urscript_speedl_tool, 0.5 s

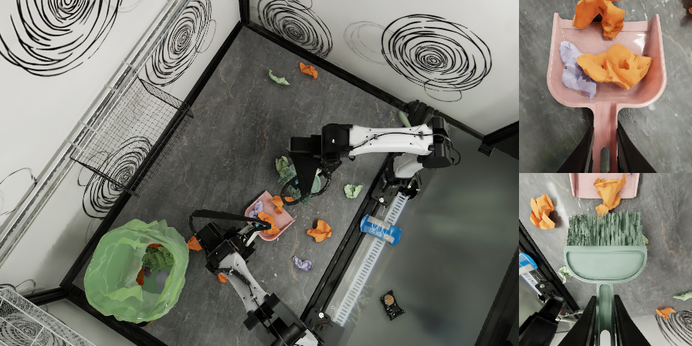R 178 1050 239, 0 100 -1, -69 1 72, 22. L -38 1196 27, 34 89 32, 69 0 -73, 25. Camera 1224, 0 98 20, 100 0 0

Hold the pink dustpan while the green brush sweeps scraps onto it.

speedl(in_tool([-0.038, 0.003, 0.015, -0.04, 0.00, 0.00]), a=5) # right
rq_move(255) # right
speedl(in_tool([0.008, -0.004, -0.002, 0.05, -0.11, 0.01]), a=5) # left
rq_move(255) # left
